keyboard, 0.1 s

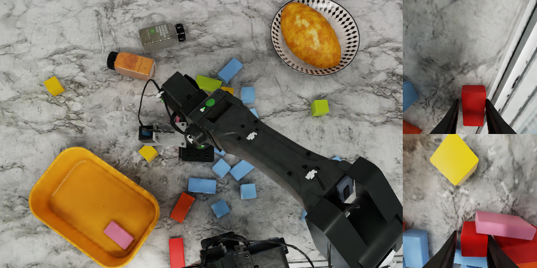R -26 731 162, -22 97 -1, 1 1 100, 39. L 52 735 -69, 11 99 4, 29 1 -96, 38. Camera 749, 0 97 25, 100 0 0

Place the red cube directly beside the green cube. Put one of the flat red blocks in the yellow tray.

R> x1 L> x1
